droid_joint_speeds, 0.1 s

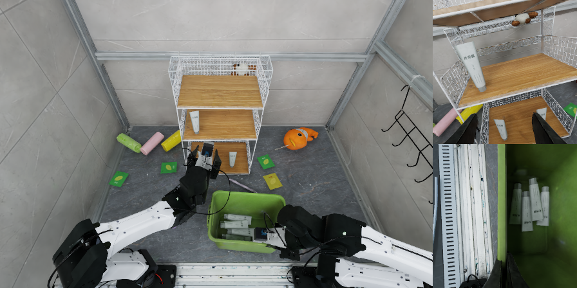R joints 66 48 46 -58 -6 -19, 70 -105 160, 11 50 -86, 99 -8 8, 3. L joints -47 72 42 28 -40 9, 340 98 291, 99 -13 -4, -13 -97 -19, 59. Camera -129 59 883, 65 1 -76, 1 -100 0

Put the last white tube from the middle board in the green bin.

[0.00, 0.00, 0.00, 0.00, 0.00, 0.00, 1.00, 0.05, 0.27, 0.11, 0.45, -0.23, 0.05, 0.32]
